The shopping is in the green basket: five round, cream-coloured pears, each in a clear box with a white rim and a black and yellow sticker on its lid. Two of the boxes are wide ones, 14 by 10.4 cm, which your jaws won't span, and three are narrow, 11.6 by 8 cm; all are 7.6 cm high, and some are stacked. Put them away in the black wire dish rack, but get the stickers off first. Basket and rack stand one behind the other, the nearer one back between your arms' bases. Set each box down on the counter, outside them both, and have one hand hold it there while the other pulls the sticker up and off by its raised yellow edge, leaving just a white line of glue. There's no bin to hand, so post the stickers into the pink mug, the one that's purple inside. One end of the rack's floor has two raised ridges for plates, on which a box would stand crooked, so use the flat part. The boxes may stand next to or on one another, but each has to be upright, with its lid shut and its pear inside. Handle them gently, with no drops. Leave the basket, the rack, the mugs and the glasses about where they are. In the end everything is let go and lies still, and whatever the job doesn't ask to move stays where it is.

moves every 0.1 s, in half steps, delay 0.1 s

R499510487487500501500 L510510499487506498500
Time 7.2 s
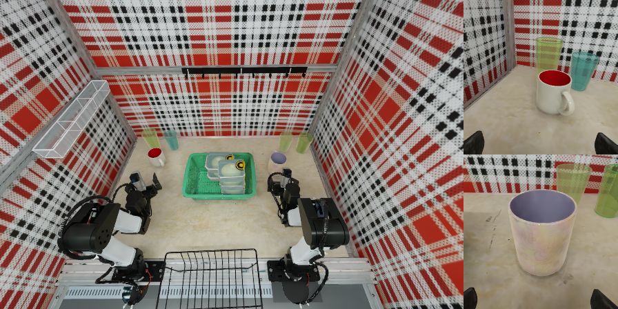C550 R555691375498527596600500502094 L391681370472511595596498528095

R498520474473500501500 L520522500476514498500
R494512453463502505500 L544510499466530497500
R490502440457502508500 L562498501462544492500
R484498426450502512500 L585484493456560492500
R480500416445502515500 L598486483449570493500
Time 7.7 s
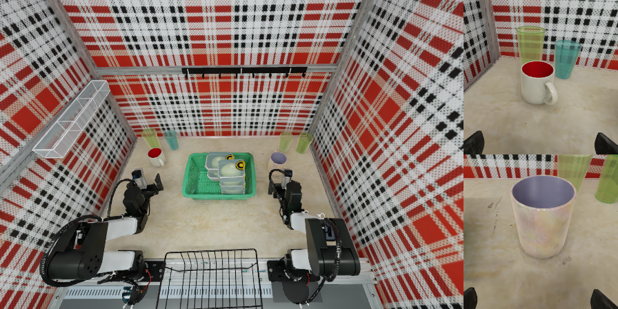C550 R555689369498539592600501502094 L397678370487522597599499514095

R475504399436504517478 L609488467442582498500
R474508386430504520478 L618484455441590502500
R467504371423504524460 L617478448442592509500
R464500357420504527460 L614472443445592515500
R455490338413502534470 L610470441446592522500
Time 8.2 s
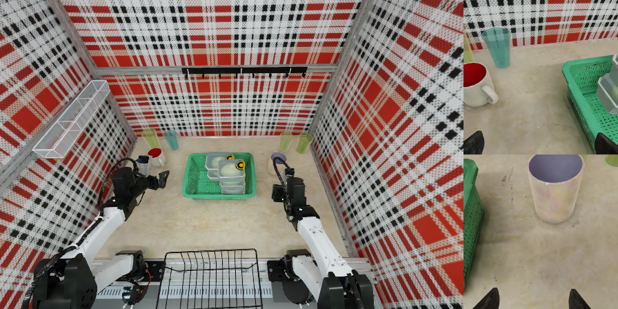C550 R550681355492563577599512500048 L415665368531545584594497467095

R449480324409502538489 L606472440447592529500
R448474325412500541500 L607470441453592532500
R445470328414500541500 L603464442460588536500
R456480356430500534500 L594462454473572529500
R462484386444500529500 L585464465481556524500
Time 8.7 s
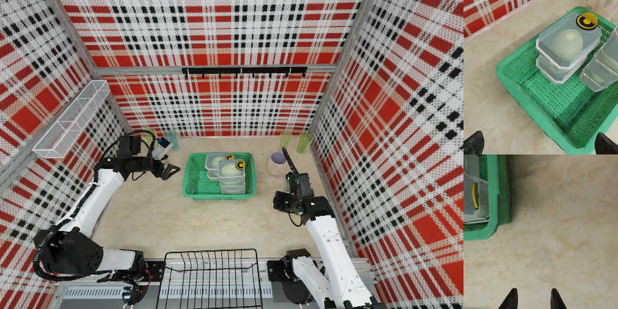C550 R541672331475585546594532493028 L435651367555569547565500424095

R479506423460502519500 L551480470488534514500
R487518449474502511500 L524492479493518507500
R493516467484502507500 L505502482494508503500
R496516476489502505500 L502500487
R498512480490502504500 L502498490
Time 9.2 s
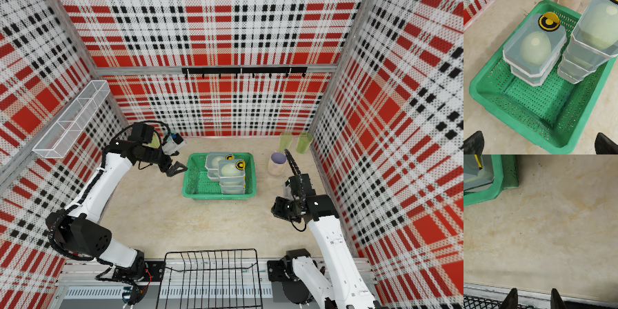C550 R538672322467589532591538487028 L444647365558574534550501413095

R496510482490502504500 L502498493
R496508482491500503500 L502498493
R497508483491500503500 L502496493
R499508484491502503500 L501496496
R497506489493500501500 L503496497
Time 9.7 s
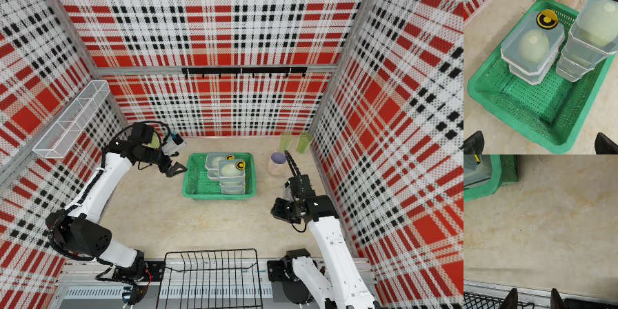C550 R537673320466589530591539486028 L444647364557575533549501413095

R499504493
hold
hold
hold
hold
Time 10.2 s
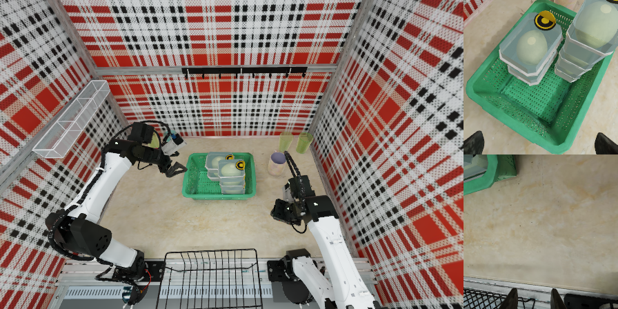C550 R537673319466590528591539485028 L444647364558575532548500412095

L537498498500508500500
L576494496499516501500
L625494491497536500500
L652498487496548501500
L652504490494552503500
L649508490494554503500
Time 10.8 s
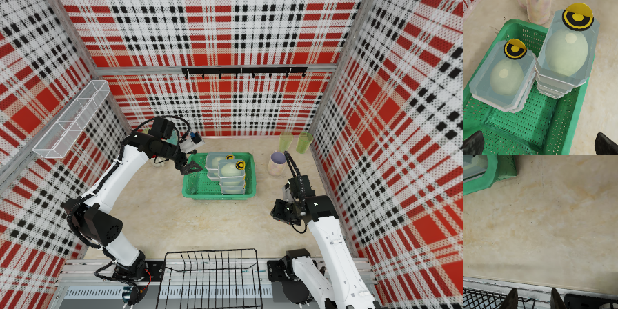C550 R537673319466590528591539485028 L465645363564574520529501404095

L620506492497544503500
L596504493499534501500
L554516490499520501500
L526526489497512503500
L506526489496506504500
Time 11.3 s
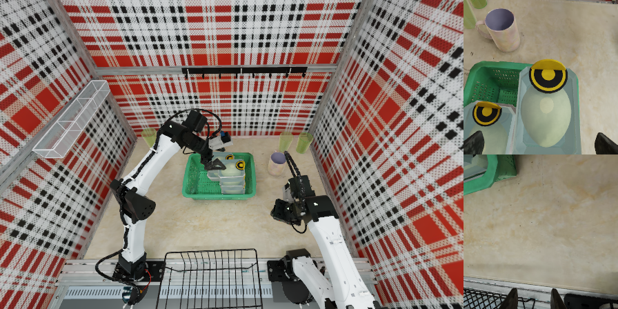C550 R537673319466590528591539485028 L488646365567574504504502400095

L502520493
L503514494
L503514494
L503514494
L503514494
L503512494
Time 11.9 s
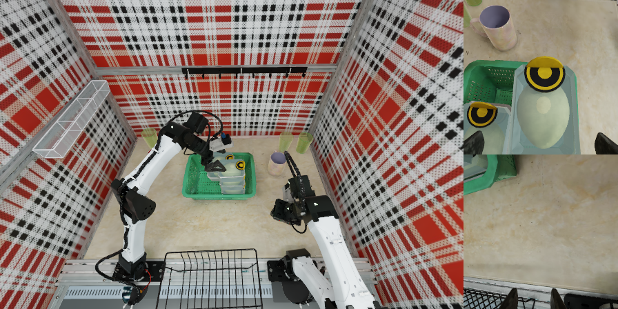C550 R537673319466590528591539485028 L488648364566575502503501400095

L503504497
hold
hold
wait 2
L501496501
L510512507504500496500
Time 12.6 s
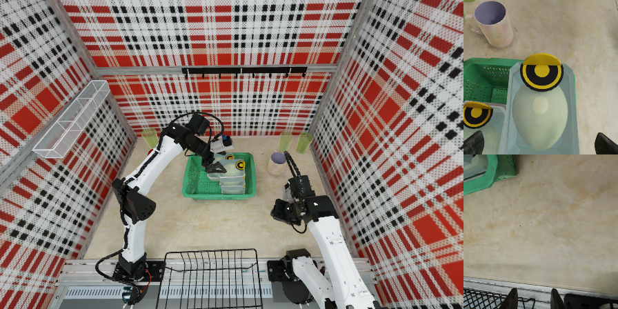C550 R537673319466590528591539485028 L489649363566575501502500400095

L520528512509500494500
L515548507509500494500
L511542503510500493500
L504518501511500492500
L501502504511498492500
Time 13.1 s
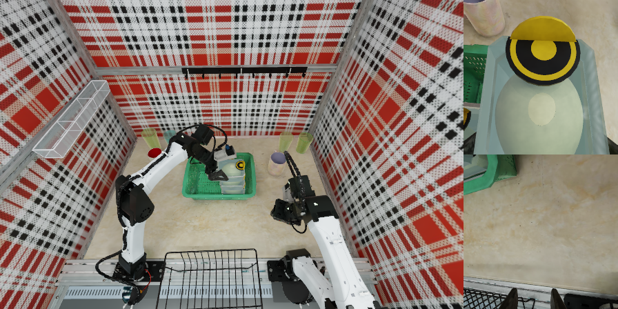C550 R537673319466590528591539485028 L490664363564577497501496400095

L500484503510498493500
L497476500509498494500
L497468500507498496475
L497468497507498496475
L497470497504498496487
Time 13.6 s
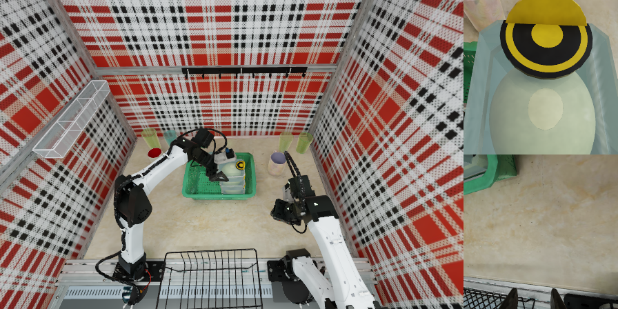C550 R537673319466590528591539485028 L490667363565576498500498400081

L496472499506498497492
L496470499506498497492
L496472499506498497492
L496474496503498497490
L494478491501500499490
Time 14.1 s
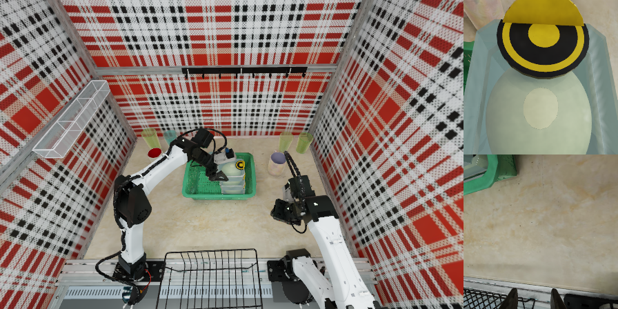C550 R537673319466590528591539485028 L490667363565576499501498400079

L500444494504500493490
L507410499507502487490
L510396493512502486490
L513396485514500483490
L510436438509504486490
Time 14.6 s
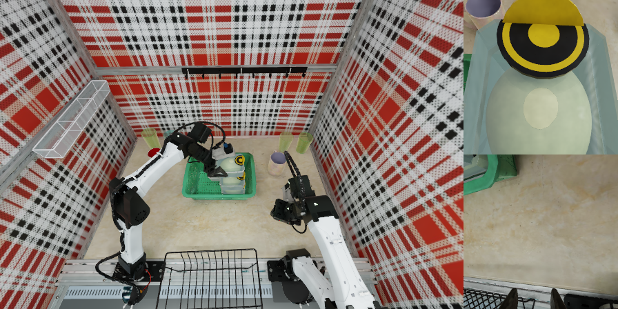C550 R537673319466590528591539485028 L490656362567574503501502400079

L509462400506506489490
L511504381507512490490
L517528389512516486490
L520562411516516485490
L522586428516514485490
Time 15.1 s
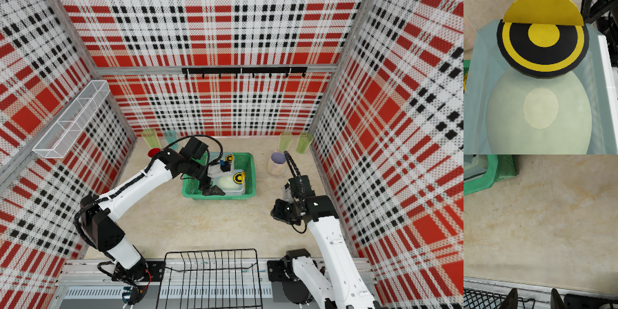C550 R537673319466590528591539485028 L488657337568573496493502400079

R503498503500504500500 L528600440514514483490
R504498507501508499500 L531600445516514482490
R490504510503514497500 L532600467516514482490
R476508512504520499500 L530600485514514483490
R439518506504520501500 L531582509513510485490
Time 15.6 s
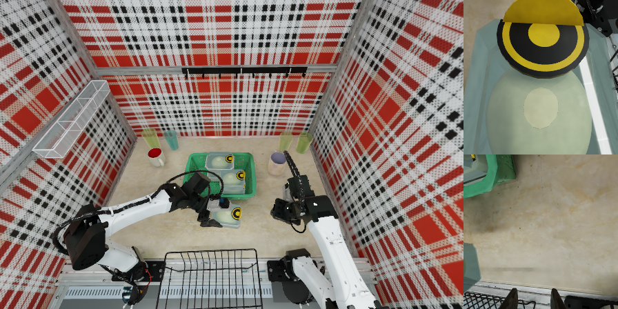C550 R536673320467590529591539485028 L486684318566574488482500402079

R418528501504526504500 L531576520510510487490
R397534494503522506500 L528564520507508490490
R391536494503524506500 L521554516504506490490
R407534498503522506500 L499558504499502504490
R424538502500518503500 L479570495491498517490
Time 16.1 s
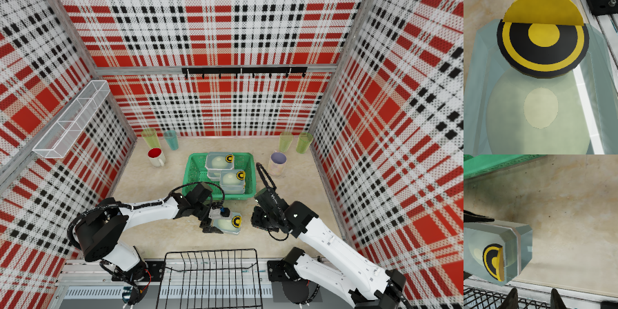C550 R516678314464589528591540490028 L486699317566574487479501402079

R456536509500516503500 L461584485488496528490
R479534510500512500500 L445596481485494539490
R491524508501510499500 L454578484487496532490
R497518506501508499500 L470554492491498522490
R500510506501506499500 L473550492491498520490
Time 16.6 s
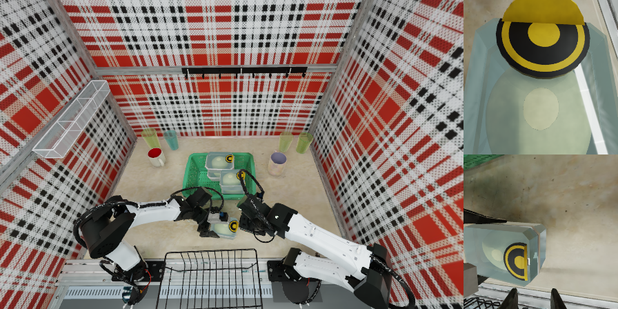C550 R507684314465590527590540485028 L482707316559579485481496402079

R504510504501506499500 L473550492491498520490
R506510503501506496500 L473550492491496520490
R506510503501506496500 L473550492490496521490
R506508503 L475548491490496521490
R504506501 L473546492491496520490
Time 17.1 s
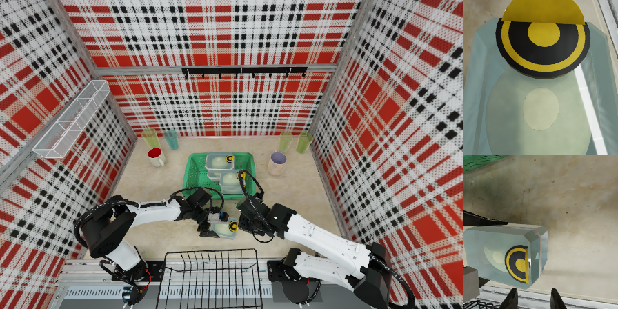C550 R507685314466590528590540484028 L482707316559579485480497402079

R503504500 L472546491491496520490
L472546491491496520490
L472546491490496521490
L472546491490496521490
L472546491490494521490
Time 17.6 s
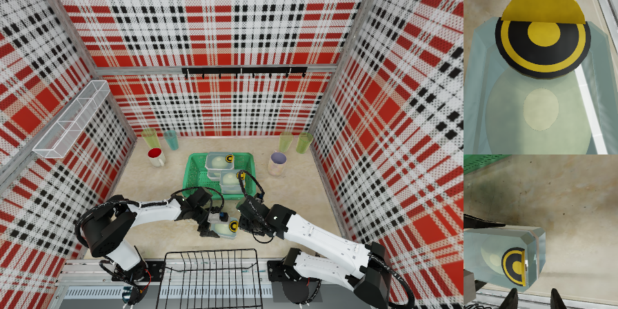C550 R508686315467590529590539483028 L482707316559579485479497402079

L470544490490494521490
L470544490490494521490
R480506505501498504500 L470544490490494521490
R460514508503496506500 L470544490490494521490
R453526509503494506500 L470544490490494521490
R455530511503494506500 L470544490490494521490
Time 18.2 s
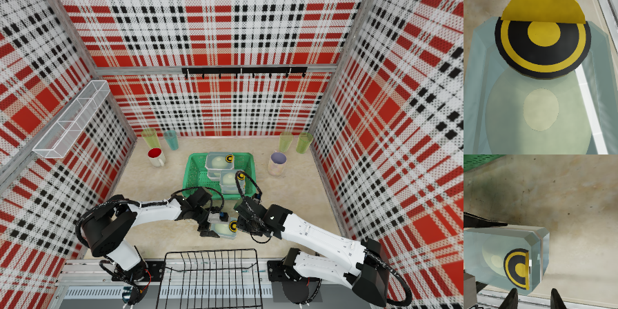C550 R505688315466590528591539484028 L482707316559579485479497402079

R469530514501498504500 L470544490490494521490
R477526511501498504500 L470544490490494521490
R487514507501498501500 L472544491490494521490
R494506503 L472544491490494521490
R496498501501500501472 L470544490490494521490
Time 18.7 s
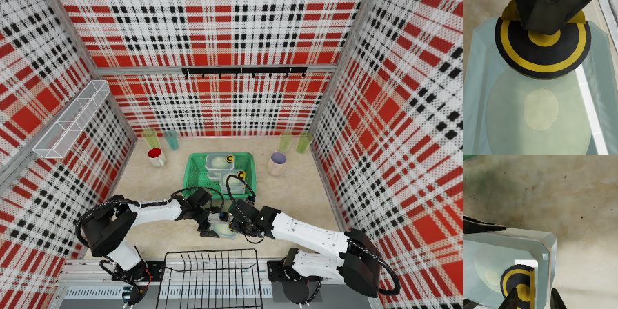C550 R501694316466590527591539486028 L482707316559579485479497402079

R497498503501500501472 L470544490490494521490
R499498501500500500491 L472544491490494521490
L472544491490494521490
L472544491490494521490
L472544491490494521490
R504500499 L472544491490494521490
R506502497 L472544491490494521490
R509490494497500497499 L472544491490494521490
R513476493496500496499 L472544491490494521490
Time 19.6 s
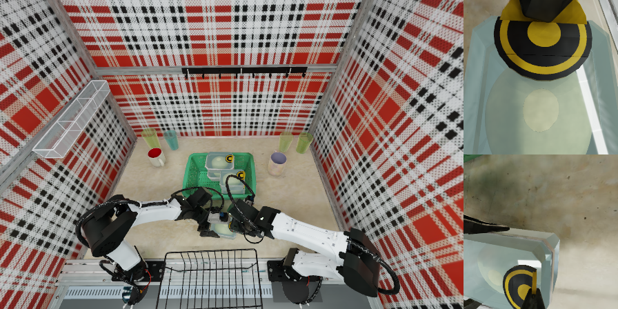C550 R500694316466590528591539486002 L482707316559579485479497402079

R513456493496500496499 L472544491490494521490
R511436492496500496499 L472542491490494521490
R501418496500498500499 L470540490491494520490
R497416500501498504499 L470540490491494520490
R500440500 L470540490491494520490
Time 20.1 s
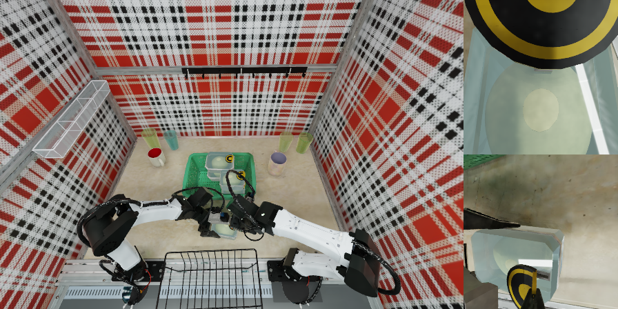C550 R500686316467590527591538486002 L482707316560579484478496402079

R506464497 L470540490491494520490
R507482493 L470540490491494520490
R506484494 L470540490491494520490
R501482496 L470540490491494520490
R500480497 L470540490491494520490
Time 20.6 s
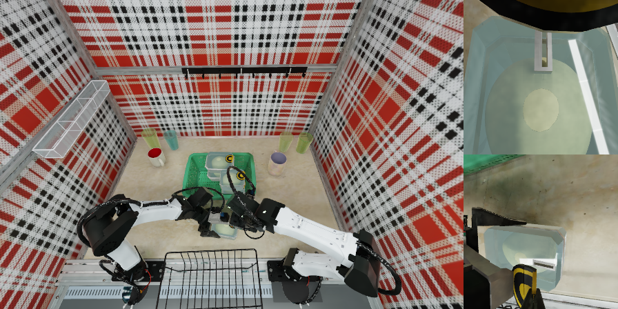C550 R500682316467590527592538485002 L482707316560579484478496402079

R499482499 L470540490491494520490
R497486500 L469540491491494520490
R497494500 L469540491491494520490
L470540490491494520490
L470540490491494520490
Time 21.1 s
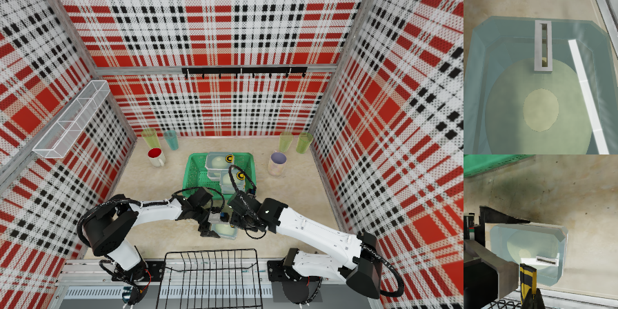C550 R500680316465590527591539487002 L482707316560579484478496402079

L470540490491494520490
L470540490491494520490
L470540490491494520490
R518490507497498497499 L496526507501496510490
R538482516496496493499 L521510524513498499490
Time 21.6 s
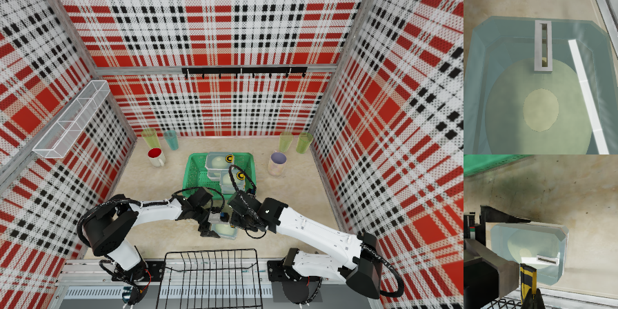C550 R501680316465590527591539487002 L482707316560579484478496402079

R564472558496502493499 L521476519510498499490
R581472589497506494499 L521440513507500496490
R591474618497512491499 L516388496500506494490
R586478626496512490499 L512338480496512490490
R581484627494510491499 L519292462499524482490
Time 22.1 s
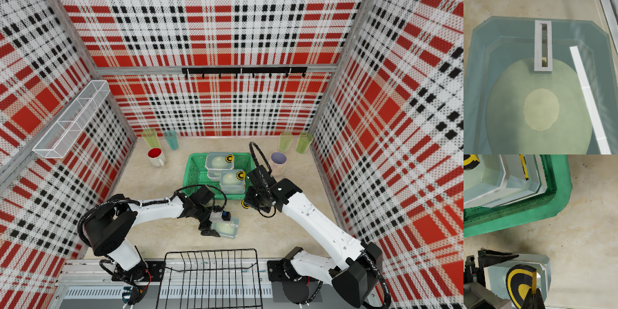C550 R516672335471590531589538474002 L482704316554582483479494402079

R583486629494512491499 L525270448502534476490
R587492627493514493499 L528292411502548473490
R587494627492516491499 L525322382498560474490
R588500626490516493499 L522376345498570477490
R590506622487518493499 L526408325498574474490
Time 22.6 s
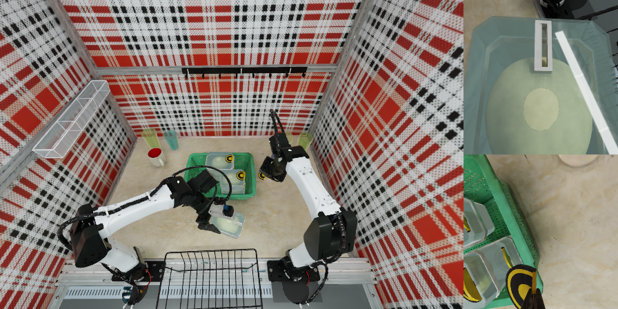C550 R536667365481592534585533459002 L487672307554581475460499409079

R590510619487518493499 L527448315498574472490
R590514619486520494499 L530466318498572469490
R579522610490518496499 L528490325495570466490
R570530599493514496499 L533510332492568466490
R546550559492508497499 L537530339489566466490
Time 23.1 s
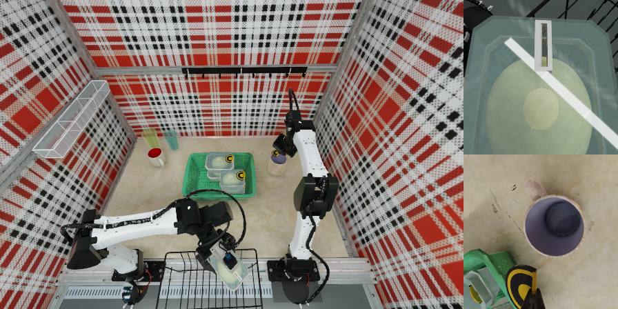C550 R554666394489592536579531446002 L488674272536581454423498436079

R525560532492504497499 L542546345488566467490
R510554502489502497499 L539560354486562471490
R501540496492502497499 L538562361483558474490
R503532497493502498499 L534546386481546474490
R501530499494502497499 L533532407479536476490
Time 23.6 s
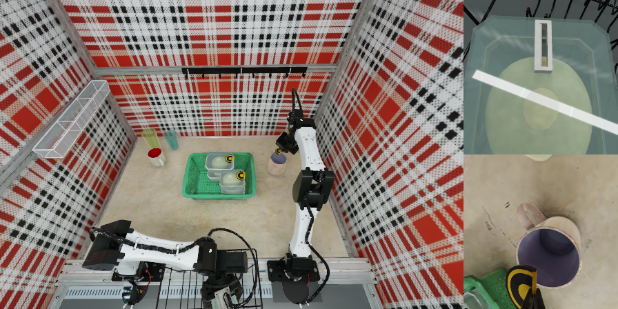C550 R559671399490593534577529444002 L488694245515581444405497470079

R501524499 L528514437479524476490
R501524499494502497499 L526504452479516478490
R501522499 L515502472485510487490
R501522499 L505510485492506494490
R501522499 L506504486494506494517
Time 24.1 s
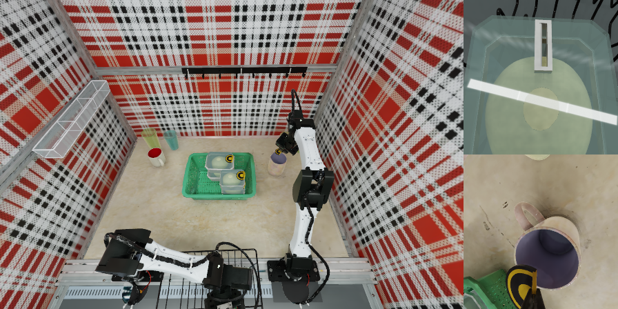C550 R559672399490594534577529443002 L489703238511579440402497479079

R501518499 L509500486493506493517
R501512501 L507498487494506491513
R501508501 L507494487494506491500
R501506501 L507492487494506491500
L506492489494506491500
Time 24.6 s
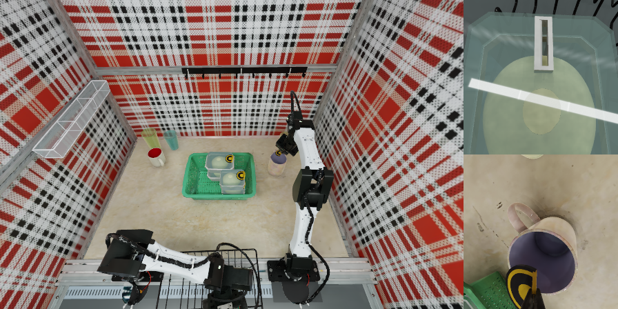C550 R560674399491594532577527442002 L489704238510579440402497480094

L506492489493506493500
L506492489493504493500
L506492489494504494500
L503492489494504497500
L500494492494502497500
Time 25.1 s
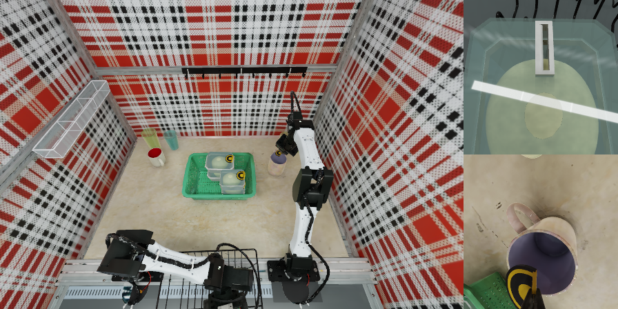C550 R560674399491594532577527442002 L489704237511579439402500481094

L501494496
L501496499
hold
hold
hold
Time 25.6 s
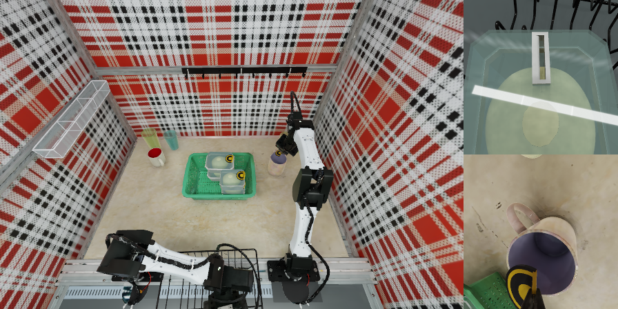C550 R560674399491594532577527442002 L490703236512577437402500482094

hold
R498512510503498500499 L491476503503500506500
R498528521508498500499 L483452505503498511500
R498548518506500500499 L483414511504494510500
R498558513 L487380515504490504500
R500542508506500500499 L487352544504476499500
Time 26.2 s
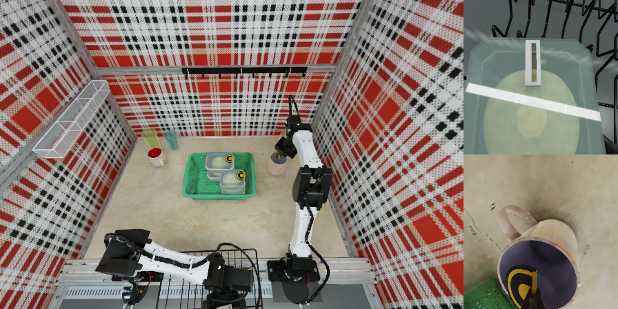C550 R560681400491595531577526442002 L488698236508578438402496482094

R500528506507500499499 L483346572506462497500
R500504506508500500521 L487370616509450497500
R499488504508500500521 L493396643510444499500
R500478500506500500514 L497432661510444502496
R499480493503500500500 L497454670511444503500
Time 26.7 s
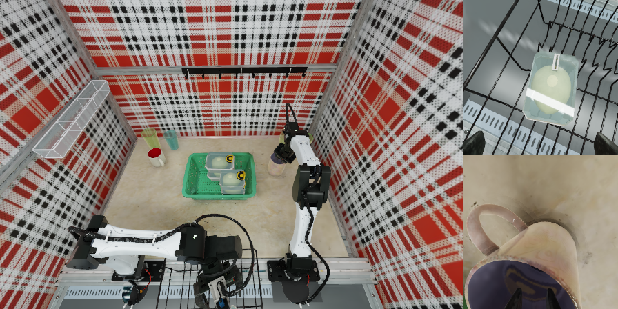C550 R560690400491595529577525441021 L488671253529576442409504459093

R497454489 L496468674511448503500
R497428486500498500500 L496470671511452500500
R490402479504494501500 L494470672513454499500
R484392471511490503500 L494476672513456499500
R465416415508482506500 L494486675511456503500
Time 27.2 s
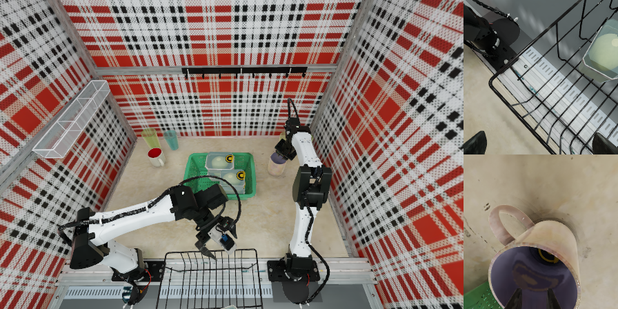C550 R560682400491595531577526441021 L489665289549577459431506428091

R448420369510474507500 L494494678511456506500
R434430333511468509506 L493496680510454507500
R428436333518466510506 L491496681511450506500
R429456335515464510500 L488496684511446506500
R432470335511466512500 L488496687513442507500
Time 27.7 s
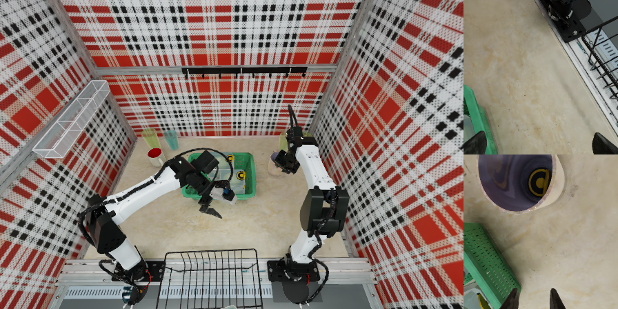C550 R551673371485594529583529451027 L489664324559578479457508410091

R435480335508466511500 L493496685514438506500
R436484331507468510500 L494496681513436504500
R438488329504470510500 L495502653511444503500
R442492331504472510500 L496504629513450502500
R451498361503478509500 L499514585510466502500
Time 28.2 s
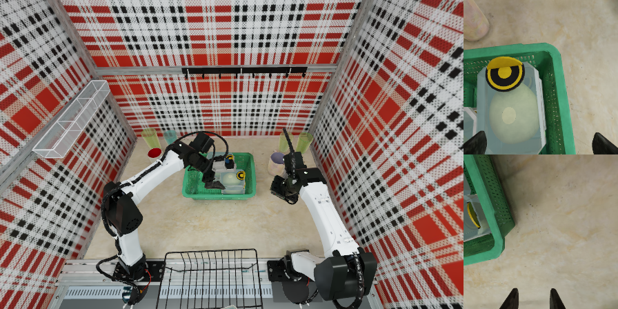C550 R539670338475592531589535470027 L488665355560580502489511401091

R461502388500484508500 L500518558510476502500
R473516426498490507500 L498514538507484502500
R484530449497494506500 L495514527506488503500
R493526470 L494508523504490504500
R496510487 L494506523504492504500
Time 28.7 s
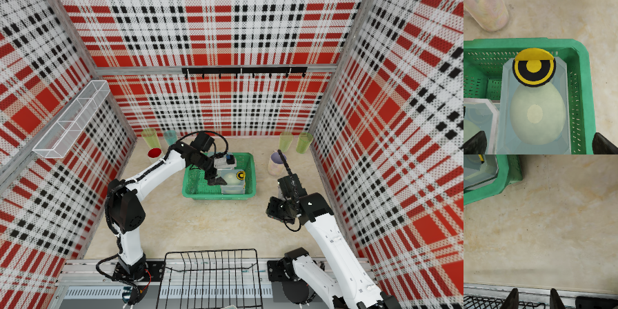C550 R533673320468590529590538481027 L489668361560580508498512401091

R494498497 L493504521504492504500
R496496499 L493504521506492503500
R496496499 L493504521506492503500
R496496499 L494502520506492503500
R496498499 L495504515503494503500
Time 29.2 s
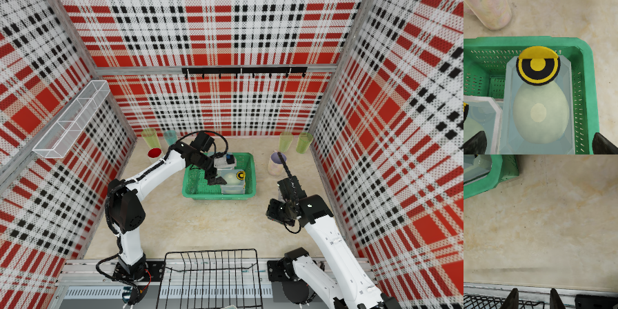C550 R533673319468590529590538480027 L488668362559580510499513401091

R496500499 L498504510
R496500499 L500502506
L501496501
L501492501
L503492500
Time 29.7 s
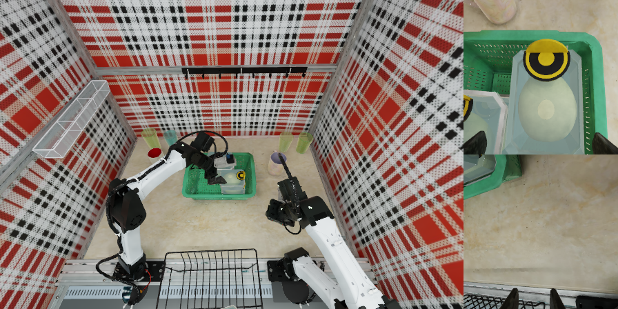C550 R532673319467590530590539481027 L488670364557581512502513401091

L503492500
L501492499
L503492500
L501492499
L501494499
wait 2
L507512499503504497500
L513528502506506494500
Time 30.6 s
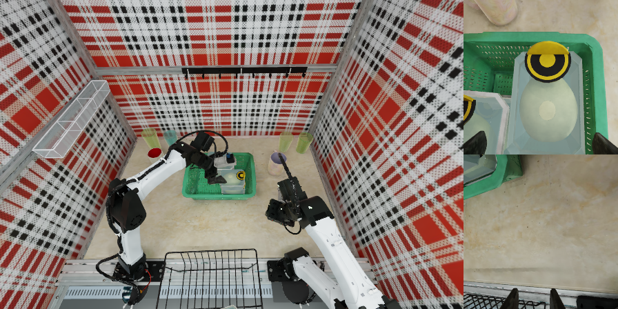C550 R532673319467590530590540481027 L488669364558581512502514401091

L513552499504506496500
L507570493501508499500
L504562490500508500500
L503552492500508500500
L503538492500506500500
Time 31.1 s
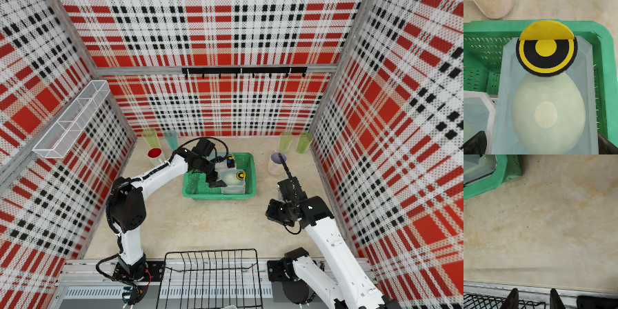C550 R532673319467590530590540481027 L488678364558580512501514401091

L503528492
L502524490499504501480
L500524489497504503480
L499522490497504503489
L499522490497504503491
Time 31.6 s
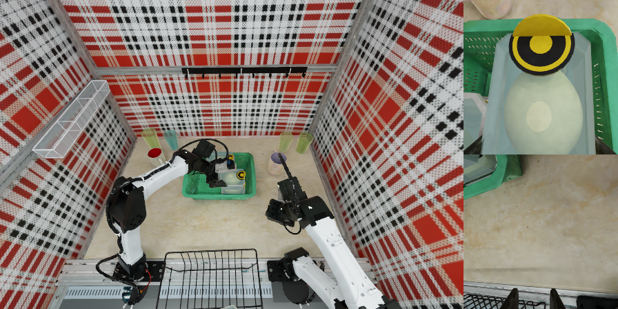C550 R532673319467590530590540481027 L489679364559580512500515401080

L497522491497504503491
L497522491497504503491
L495524489496502504490
L493526484493502507490
L496484484496504501490
L500440486499504499490
L498406474497506497490
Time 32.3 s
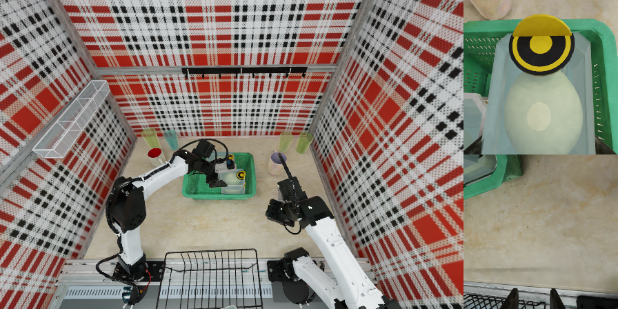C550 R532673319467590530590540481027 L488679364559580512500515401080

L499376467502506493490
L501380429506508489490
L501396383506512486490
L498424340505518485490
L500444325503520483490
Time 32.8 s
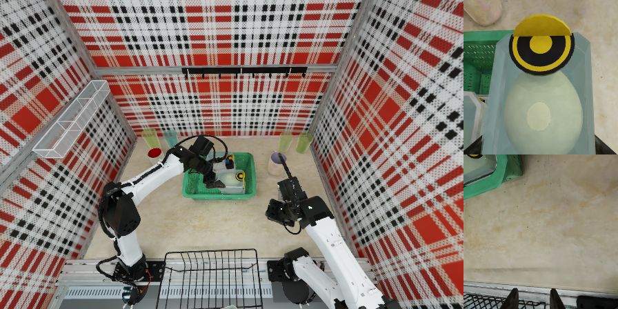C550 R532673319467590530590540481027 L487669353558581508496512401080

L501500349502520479490
L508542378502520476490
R503500506501504499500 L510584415499522479490
R506498509501508499500 L518600441498524480490
R483504511504514499500 L525578471502520479490
